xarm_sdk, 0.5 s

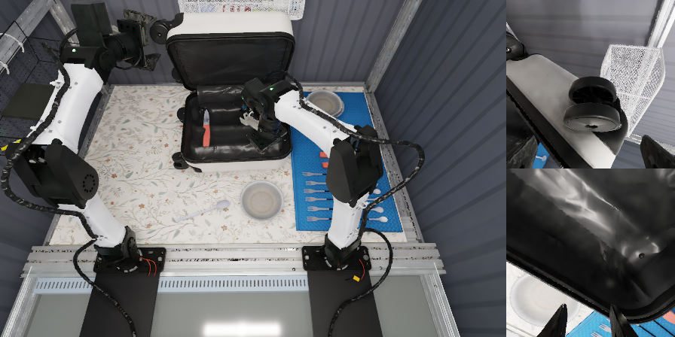R 311 -93 141, 12 6 -99, 64 -76 4, 39. L 511 212 382, 85 -41 -33, 32 -11 94, 93. Camera -179 -47 827, 52 -1 -86, -1 -100 1
right.set_servo_cartesian([310.9, -93.4, 141.2, 178.0, -7.5, 40.4])
right.set_gripper_position(355)
left.set_servo_cartesian([510.9, 212.3, 382.2, 109.4, 2.4, 64.8])
left.set_gripper_position(845)

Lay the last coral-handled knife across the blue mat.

right.set_servo_cartesian([345.1, -20.8, 141.3, 183.3, -14.5, 27.5])
right.set_gripper_position(358)
left.set_servo_cartesian([510.8, 212.3, 381.9, 109.4, 2.4, 64.8])
left.set_gripper_position(848)
